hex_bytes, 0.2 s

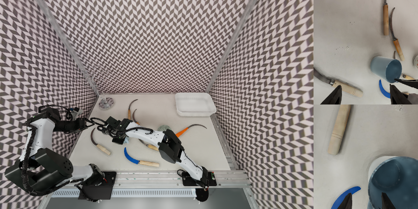R -266 686 257, -43 90 6, 17 1 99, 35. L -444 596 311, 40 81 43, 86 -49 11, 62. Camera 798, -1 78 63, 100 1 0

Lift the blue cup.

7928048CB7F88067FC9F7800800800800800800570
